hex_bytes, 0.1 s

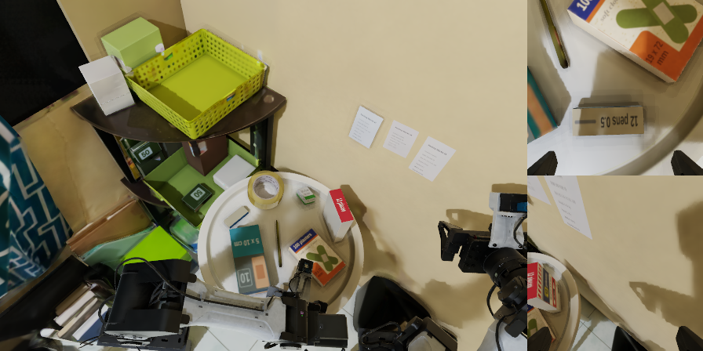R 397 566 244, 4 55 83, 100 0 -5, 95. L 89 819 163, 14 87 47, 96 0 -29, 89. Camera 960, 1 84 53, 100 -1 0

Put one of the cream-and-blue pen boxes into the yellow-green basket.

8008008008008008000008008008008068067FA0FB
